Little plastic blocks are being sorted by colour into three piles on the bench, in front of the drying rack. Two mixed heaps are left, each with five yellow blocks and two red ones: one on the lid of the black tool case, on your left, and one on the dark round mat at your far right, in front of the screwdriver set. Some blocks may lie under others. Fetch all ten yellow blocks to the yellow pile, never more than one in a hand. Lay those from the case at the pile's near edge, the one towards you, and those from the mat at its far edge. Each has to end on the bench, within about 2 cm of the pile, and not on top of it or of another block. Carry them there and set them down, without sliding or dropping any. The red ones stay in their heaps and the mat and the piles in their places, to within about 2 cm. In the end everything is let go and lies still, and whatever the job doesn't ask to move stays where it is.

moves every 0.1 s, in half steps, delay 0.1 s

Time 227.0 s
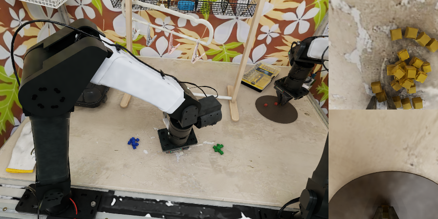C546 R626638395511599506542501409007 L515638339497597523597497526014

R501452510 L507454508
R501436507 L508436509
R498430499 L502426508
R487434474497494501500 L486416508501504498500
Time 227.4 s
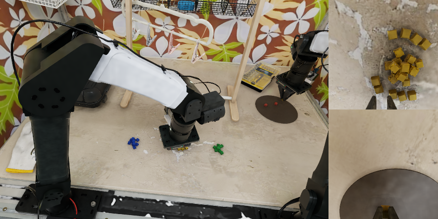C546 R627632397511599508542502409007 L515634339495597522597499526014

R476434454496488500500 L474406508502510497500
R463444431498472499500 L455408518505520496510
R460442424504460498500 L441418526506528497510
R458448432509452496500 L429432536505530499505
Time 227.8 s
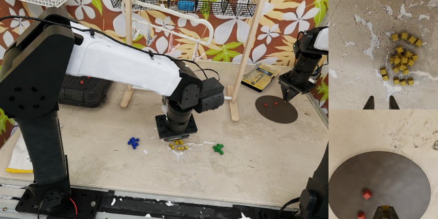C546 R624628388510599502548497412007 L512624340497597523598498521021

R456456452514452496500 L418446534505532503500
R461466468515456497500 L428454533505530503500
R458472469515458497500 L431454532504530500500
R457472466515456497500 L430454534505532499500
